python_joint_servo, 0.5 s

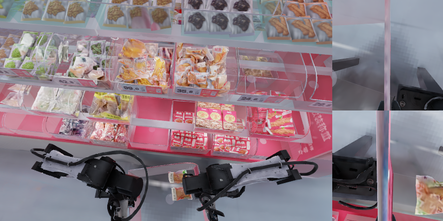R joints 98 54 51 -86 -4 -90, -27 -136 231, -8 2 -100, -14 99 3, 4. L joints -107 39 56 -86 17 65, -79 152 289, -38 -25 -89, -14 97 -21, 4. Camera -113 33 1025, 53 -2 -85, -1 -100 2
right.servo_j([1.708, 0.940, 0.882, -1.494, -0.071, -1.570])
right.gripper.move(0.004)
left.servo_j([-1.859, 0.688, 0.977, -1.503, 0.297, 1.133])
left.gripper.move(0.004)

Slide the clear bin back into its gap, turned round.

right.servo_j([1.708, 0.941, 0.882, -1.498, -0.070, -1.587])
right.gripper.move(0.000)
left.servo_j([-1.867, 0.666, 1.027, -1.521, 0.298, 1.127])
left.gripper.move(0.052)
